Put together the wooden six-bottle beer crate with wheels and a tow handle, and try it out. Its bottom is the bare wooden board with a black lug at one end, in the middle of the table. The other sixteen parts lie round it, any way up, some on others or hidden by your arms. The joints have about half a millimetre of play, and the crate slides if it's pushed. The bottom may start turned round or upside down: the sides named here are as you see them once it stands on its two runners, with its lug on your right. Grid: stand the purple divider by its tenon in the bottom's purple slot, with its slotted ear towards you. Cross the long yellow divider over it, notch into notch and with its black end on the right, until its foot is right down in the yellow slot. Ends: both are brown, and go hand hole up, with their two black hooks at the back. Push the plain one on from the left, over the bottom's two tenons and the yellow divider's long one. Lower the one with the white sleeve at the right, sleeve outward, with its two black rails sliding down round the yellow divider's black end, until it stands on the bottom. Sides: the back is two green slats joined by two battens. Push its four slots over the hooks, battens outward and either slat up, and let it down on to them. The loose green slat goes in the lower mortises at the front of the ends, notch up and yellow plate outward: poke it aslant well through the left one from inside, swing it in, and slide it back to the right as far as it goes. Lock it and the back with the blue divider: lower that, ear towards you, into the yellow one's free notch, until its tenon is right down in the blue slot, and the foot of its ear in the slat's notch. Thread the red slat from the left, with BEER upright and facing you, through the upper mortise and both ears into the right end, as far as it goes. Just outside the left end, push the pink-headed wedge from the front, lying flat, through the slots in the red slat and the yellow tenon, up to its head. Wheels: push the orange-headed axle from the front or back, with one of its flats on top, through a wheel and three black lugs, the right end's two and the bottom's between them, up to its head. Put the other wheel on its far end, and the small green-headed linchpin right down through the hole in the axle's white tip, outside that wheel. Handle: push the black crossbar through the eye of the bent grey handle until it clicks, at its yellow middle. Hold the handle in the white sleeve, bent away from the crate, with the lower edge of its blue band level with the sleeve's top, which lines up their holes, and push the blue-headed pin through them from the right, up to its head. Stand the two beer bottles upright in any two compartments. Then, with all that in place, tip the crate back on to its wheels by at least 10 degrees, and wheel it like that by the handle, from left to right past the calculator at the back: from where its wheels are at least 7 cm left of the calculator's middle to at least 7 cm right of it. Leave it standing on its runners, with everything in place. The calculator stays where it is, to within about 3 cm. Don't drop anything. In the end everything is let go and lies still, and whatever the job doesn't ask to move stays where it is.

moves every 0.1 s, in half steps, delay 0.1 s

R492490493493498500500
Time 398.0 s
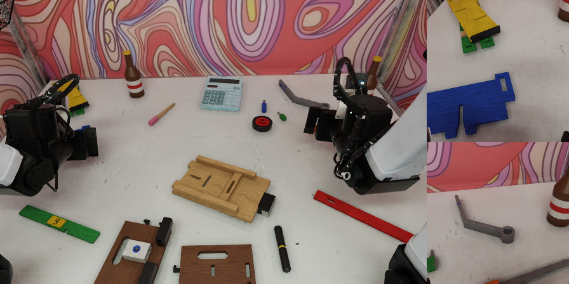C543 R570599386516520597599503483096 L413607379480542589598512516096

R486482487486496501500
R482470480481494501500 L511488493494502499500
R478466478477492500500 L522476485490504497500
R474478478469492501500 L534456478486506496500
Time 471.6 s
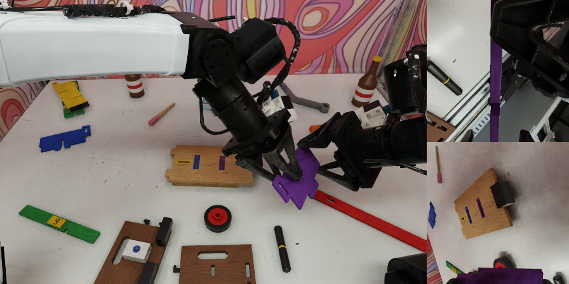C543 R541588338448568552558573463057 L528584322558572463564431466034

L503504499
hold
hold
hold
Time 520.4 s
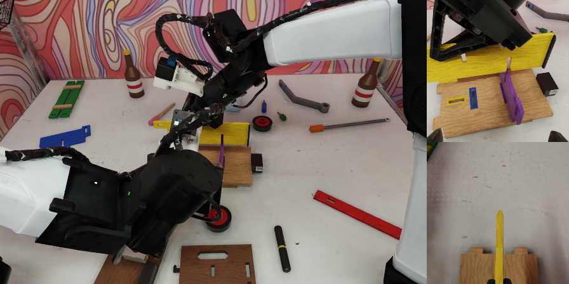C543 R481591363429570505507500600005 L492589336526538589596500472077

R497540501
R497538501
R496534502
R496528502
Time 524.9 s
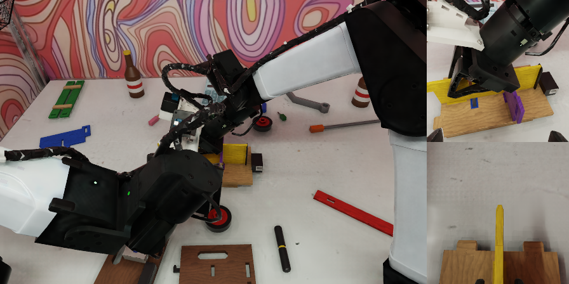C543 R481608363430571503506502600020 L492589336526538589596500472077

R500484500
R500484500
R500484500
R507474500
R516462500503500502500
R521456503505500503500
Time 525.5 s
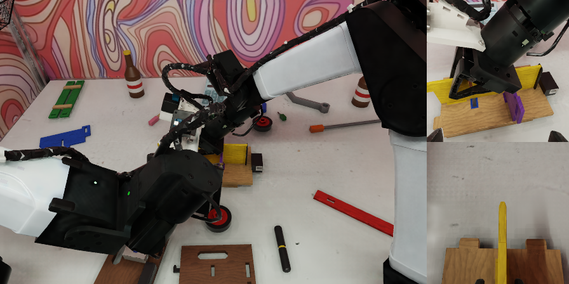C543 R482608362430572502506503600020 L492589336526538589596500472077

R522456501505498503500
R522464499
R522468494
R522468494
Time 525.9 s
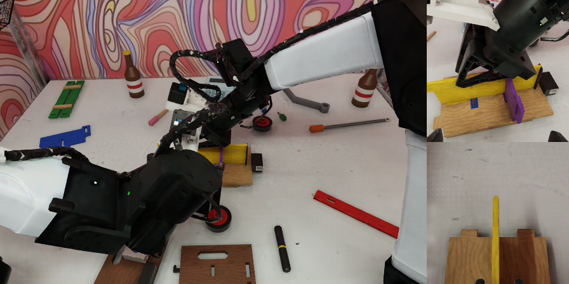C543 R486603363430572504508501600020 L492589336526538589596500472077

R522464494
R519464495
R519466495502498504500
R521474496499500502500
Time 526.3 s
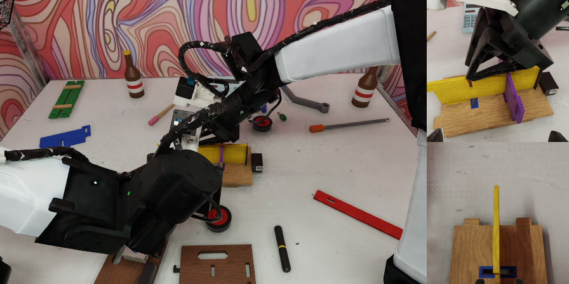C543 R490600363431572504508502600020 L492589336526538589596500472077

R523482497497504501500
R525490496494506499540
R525492496494506499540
R529496494492508498540 L500496504491496495460
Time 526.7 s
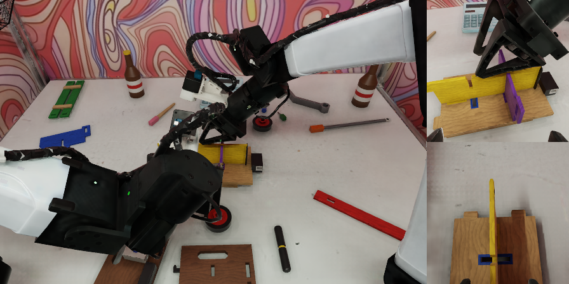C543 R493598364431572506511502599049 L492589336526538589596500472077

R532498493490510497532 L502490508480490491460
R537500489489512496522 L505480512470486485466
R538502487487512495507 L508472514461482480487
R540502486487514495500 L502480513456482481493
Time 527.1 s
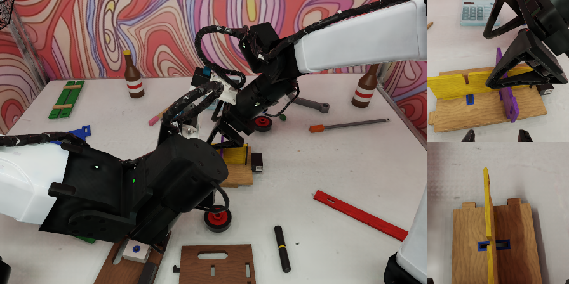C543 R498597364432573507515505599091 L494586337526544586597492475029

R540504486486514492500 L496492507452482483500
R542506483486516492500 L494498506449482484500
R542506483486516492500 L495502504448482486500
R543508481486516492500 L498504503446482485500
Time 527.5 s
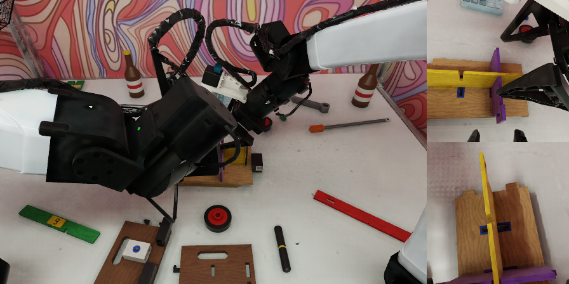C543 R503596362434575507522510597091 L494580340525558577596475488026

R542506483486516492500 L502508501445482487500
R549506475484520491500 L501510498445482487500
R558506469481522489500 L503506499445482487500
R568506454478528487500 L501506498449484489500
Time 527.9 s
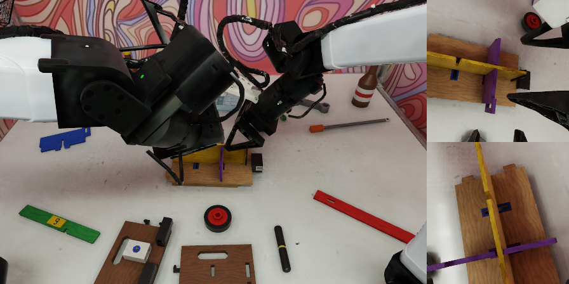C543 R510596360436577508530515594091 L495577342526573564593463504026

R575506447476530486500 L501506498451486488500
R569508445476528486500 L501510494458490492500
R562510437478526487500 L503510495462490494500
R556514428479524485500 L505506496463490492500
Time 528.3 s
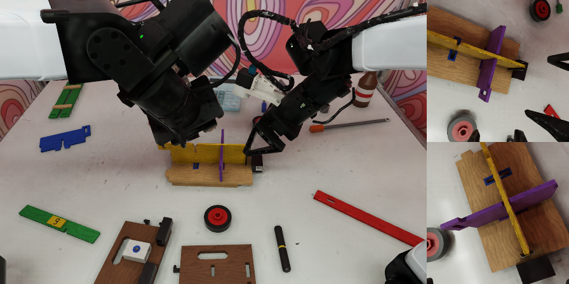C543 R520594353441580510543521588091 L495575343528582549589458519026

R557518415477524484500 L504502500464488491500
R542512439482518487500 L502504501472492496500
R533516436485514489500 L504504500472492496500
R526522427489510491500 L505506499471492495500
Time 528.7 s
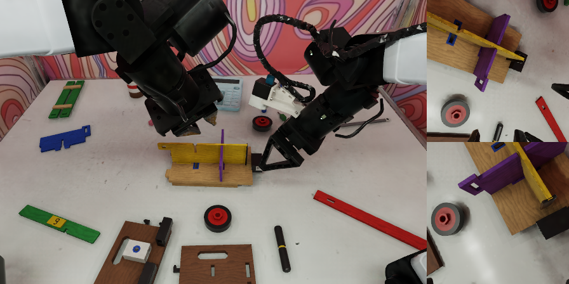C543 R526594343445583509552525582091 L496573343531587539585456530026

R526526408490506489500 L505502503468490491500
R518516429493504492500 L502504504474492494500
R505518431499496495500 L505502503472492493500
R497526426502490497500 L508500502469490494500
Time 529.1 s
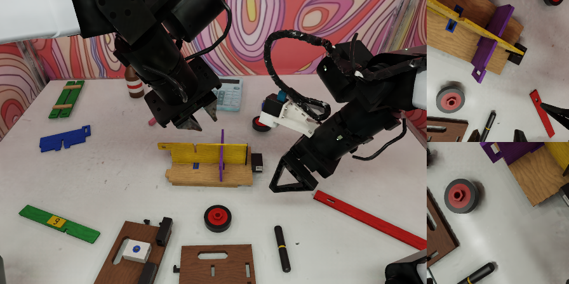C543 R530595332447584509554525580091 L496572344534589530581456539026

R493530413505484496500 L507498504466488492500
R485526415513476501500 L507496504459486488500
R476524421519472504500 L506494501453486484500
R484522449514480504500 L505500499462490490500
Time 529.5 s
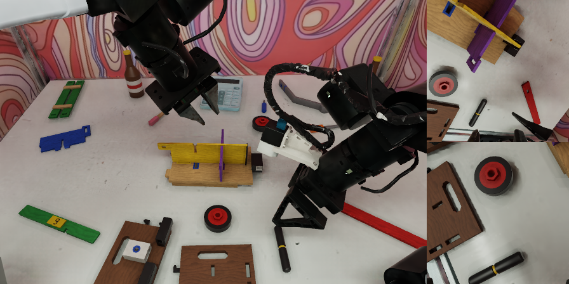C543 R528598317445583507544521587091 L497569345539590519575457550026

R480518458515478506500 L506498497460490489500
R475516463518476508500 L508496493454488487500
R468518451521468512500 L511492502452484483500
R469512454522468513500 L508492502452484483500
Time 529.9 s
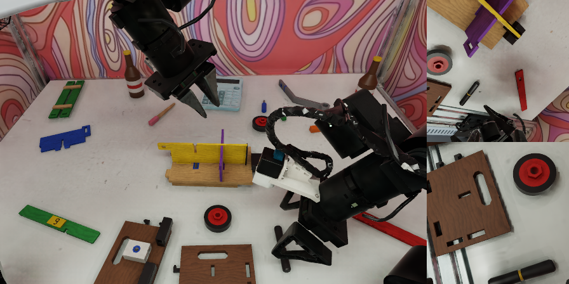C543 R524601308441580505529515595091 L498567347545589507568460562026

R474506473519478511500 L507498495459490488500
R477504480516482512500 L508498493460490489500
R479506485513484510500 L508498493462492490500
R481504484513484510500 L508498498466492492500
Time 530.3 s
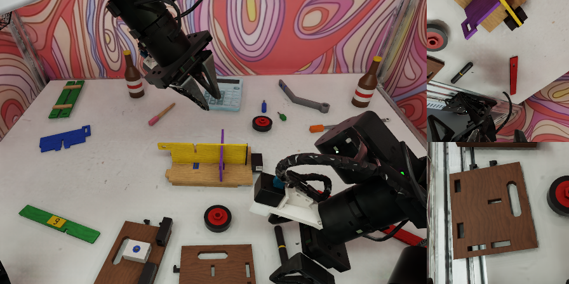C543 R521601301434575503513508599091 L498565347552585496560467572026

R482502487511486509500 L507500500470492492500
R486502492510490506500 L505504496475494495500
R488502493509492505500 L505504496477496496500
R488502493509490505500 L504504500477496496500
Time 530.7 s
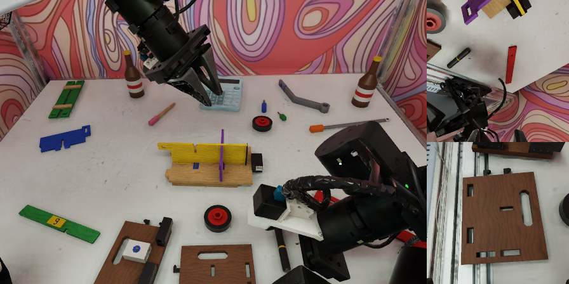C543 R519601298431572501506504600091 L499563347556582489556471577026

R486502492509490505500 L505504503478494494500
R485502489508488507500 L505504503477494496500
R488502493509492505500 L503506502481496496500
R491502499507494504500 L505508503485498498500
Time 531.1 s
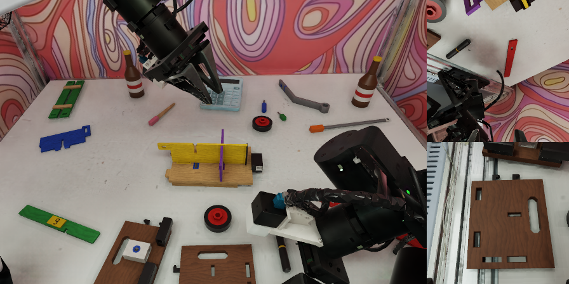C543 R518601296429570499501503600091 L499562348559579486554475580026

R494502503505496503500 L502510501488498500500
R495504504 L502512501490498501500
R495504501 L503512502490498501500
R496504502 L503512502490500501500
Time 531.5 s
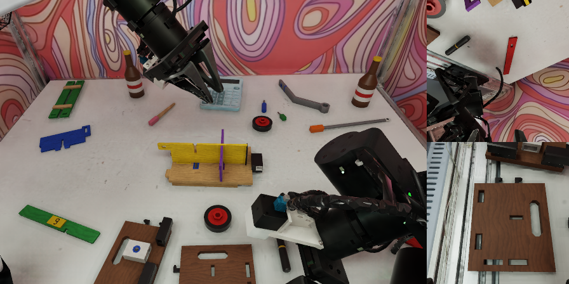C543 R517601296428569499500501600091 L500562348560579484553476581025

R496504502 L501512503492500502500
R496502502 L501508503
hold
L501494498
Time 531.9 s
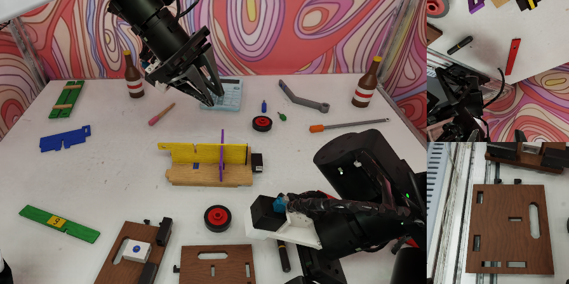C543 R517601296428569499499500600091 L500564348559579482553479582025

L500496500
hold
hold
hold
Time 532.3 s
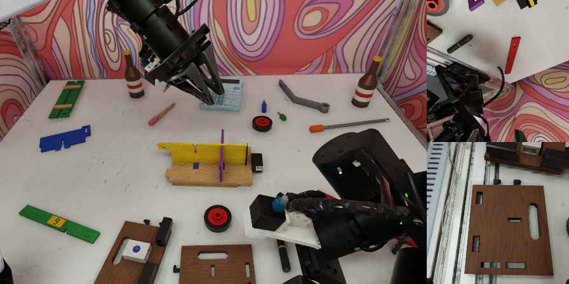C543 R516601296428569499499500600091 L500563348559578482553479582025

R484518500
R468536500
R451552501
R442546508502508501500
R446524517505510507500
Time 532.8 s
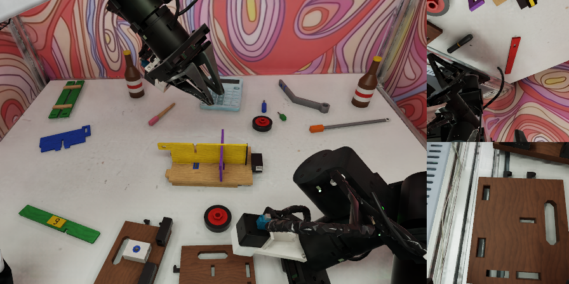C543 R513610294431572495494502600091 L500563348559578481553479582025

R447508520506512513500
R451504520506512513500
R454502515505508512500
R462502513504508509500
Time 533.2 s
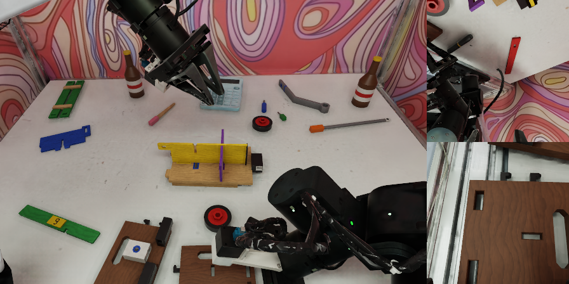C543 R507616294432573496496502600091 L500563348559578481553479582025

R468500511504508509500
R472500509502506508500
R476502509500506507500
R479504509501506505500
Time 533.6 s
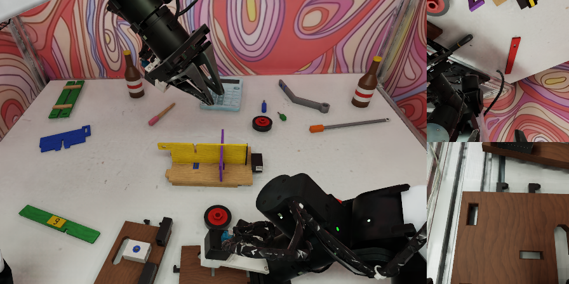C543 R503618295431572497497501600091 L500563348559578481553479582025

R480502507501506505500
R481502505501506505500
R485498505501506505500
R490496506500506504500
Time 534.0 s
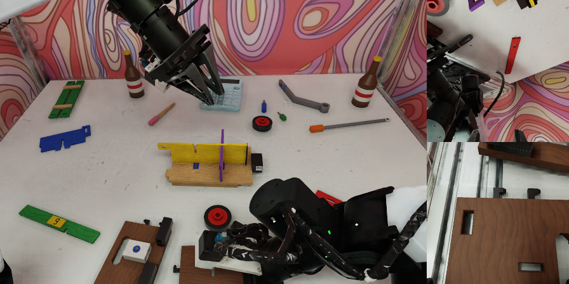C543 R501619295430571498497500600091 L500563348559578481553479582025

R493494505
R495496504
R498498503
hold
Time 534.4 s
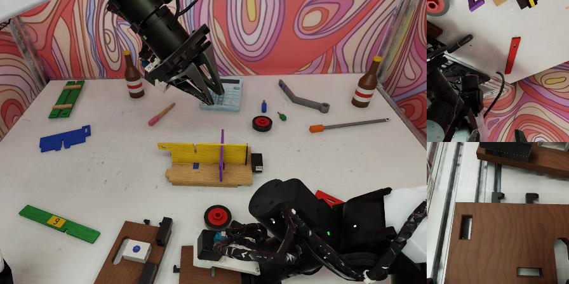C543 R500619296429570498498500600091 L500563348559578481553479582025

hold
hold
hold
hold
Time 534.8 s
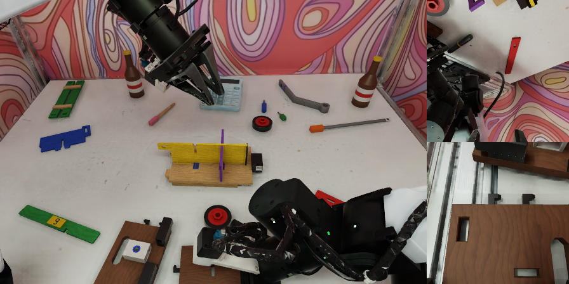C543 R500619296429570499500501600091 L500563348559578481553479582025

hold
R496500500
R491500499
R489502498
R486500501
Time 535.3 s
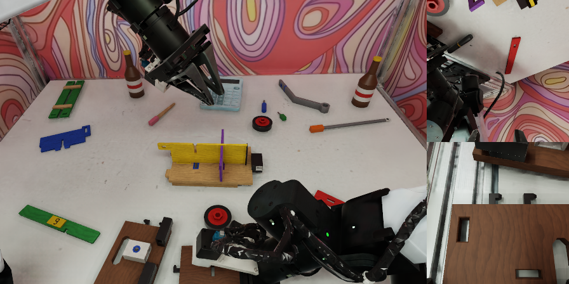C543 R500619296429571499500501600091 L500563348559578481553479582025

R480500502
R480502502
R482500503
R483500502
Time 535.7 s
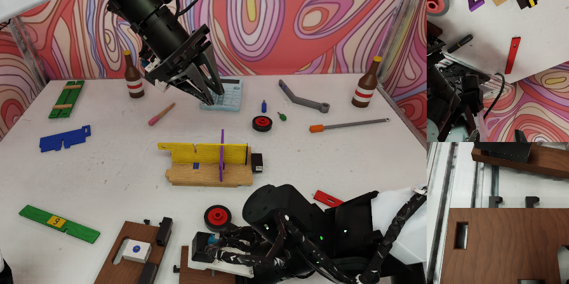C543 R498621296429570500500500600091 L500563348559578481553479582025

R483504502
R485504503
R489502503
R496502502
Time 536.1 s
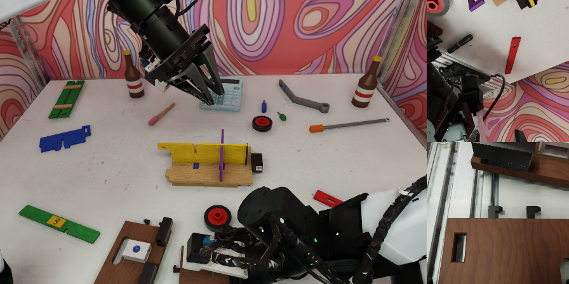C543 R496621296428569500500500600091 L500563348559578481553479582025

hold
hold
R498502499499500497460
R500502500499500497460
